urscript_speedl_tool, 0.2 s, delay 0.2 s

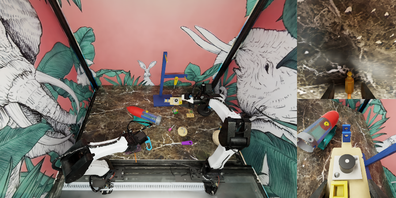R 225 682 522, -84 45 29, 9 -40 91, 56. L -105 865 252, -4 98 20, 97 -1 24, 36. Camera 886, 0 78 62, 100 0 0

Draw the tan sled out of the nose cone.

speedl(in_tool([0.000, 0.000, 0.000, 0.00, 0.00, 0.00]), a=5) # right
rq_move(215) # right
speedl(in_tool([-0.001, -0.001, 0.002, 0.00, 0.00, 0.00]), a=5) # left
rq_move(155) # left
